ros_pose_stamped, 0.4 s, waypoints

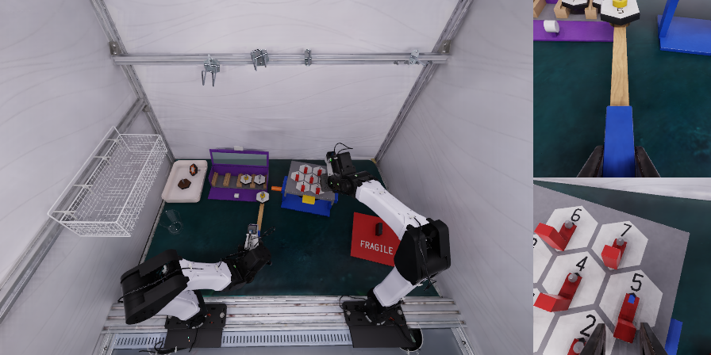R 442 -194 202, 66 5 -75, 8 -100 0, 27. L 246 102 73, 86 -15 -49, -14 -99 5, 20. Camera -133 64 887, 66 -1 -75, -2 -100 0
right_pose: {position: {x: 0.4420, y: -0.1941, z: 0.2019}, orientation: {x: -0.933, y: -0.039, z: -0.357, w: 0.014}}
right_gripper: {position: 0.0273}
left_pose: {position: {x: 0.2456, y: 0.1025, z: 0.0727}, orientation: {x: 0.863, y: -0.048, z: 0.500, w: 0.057}}
left_gripper: {position: 0.0205}

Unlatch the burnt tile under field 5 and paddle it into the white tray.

right_pose: {position: {x: 0.4420, y: -0.1940, z: 0.2018}, orientation: {x: -0.933, y: -0.039, z: -0.357, w: 0.014}}
right_gripper: {position: 0.0271}
left_pose: {position: {x: 0.1907, y: -0.0327, z: 0.0492}, orientation: {x: 0.860, y: -0.093, z: 0.500, w: 0.042}}
left_gripper: {position: 0.0095}
